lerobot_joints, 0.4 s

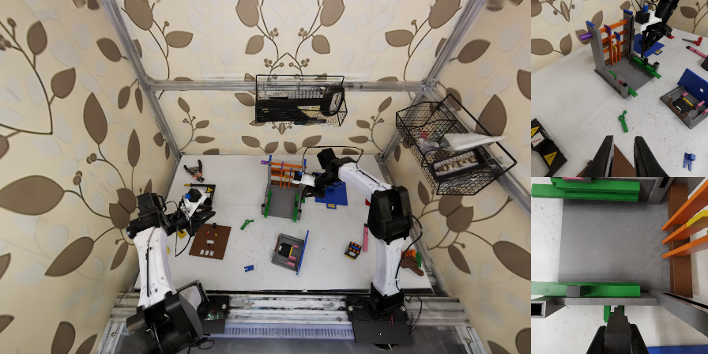R joints 18 122 100 -52 -26 -60, 426 -96 95, 10 49 -87, 99 -17 2, 15. L joints 27 61 53 -60 62 65, 247 265 242, 57 -70 -43, -78 -63 0, 19. Camera -127 70 889, 63 1 -78, 1 -100 -1
{"right_j1.pos": 17.5, "right_j2.pos": 122.1, "right_j3.pos": 99.7, "right_j4.pos": -52.4, "right_j5.pos": -25.8, "right_j6.pos": -59.9, "right_grip.pos": 17, "left_j1.pos": 26.8, "left_j2.pos": 60.6, "left_j3.pos": 53.0, "left_j4.pos": -59.7, "left_j5.pos": 61.8, "left_j6.pos": 64.8, "left_grip.pos": 21}

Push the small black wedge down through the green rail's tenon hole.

{"right_j1.pos": 17.5, "right_j2.pos": 123.1, "right_j3.pos": 97.5, "right_j4.pos": -50.1, "right_j5.pos": -26.2, "right_j6.pos": -59.9, "right_grip.pos": 0, "left_j1.pos": 26.8, "left_j2.pos": 60.6, "left_j3.pos": 53.0, "left_j4.pos": -59.7, "left_j5.pos": 61.8, "left_j6.pos": 64.8, "left_grip.pos": 22}
